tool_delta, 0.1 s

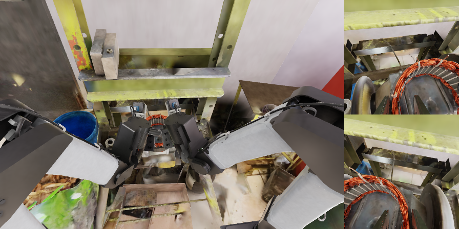R 31 509 399, -24 48 84, 95 -8 31, 29. L -63 515 385, 10 47 88, 99 -4 -9, 31. Camera 1374, 5 75 66, 100 -7 0

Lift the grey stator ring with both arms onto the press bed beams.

R492502503500497498471 L492495504501498502469
